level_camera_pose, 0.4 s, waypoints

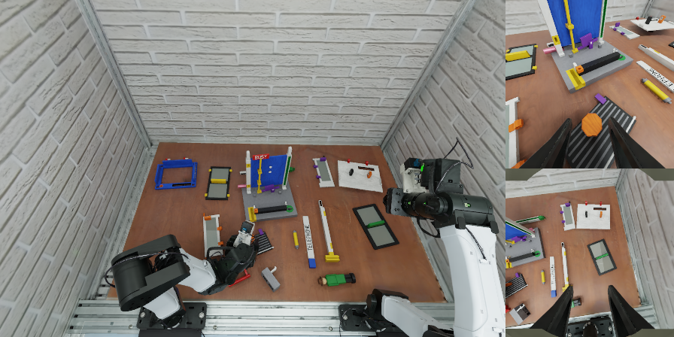R 410 607 364, 9 83 55, 99 0 -15, 48. L -5 848 354, 34 50 80, 92 -1 -38, 49. Camera 897, 1 78 62, 100 -1 0
R602652341509583555599500485048 L499712338534550580592499462049

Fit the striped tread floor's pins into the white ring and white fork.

L500713340534550580592499462048
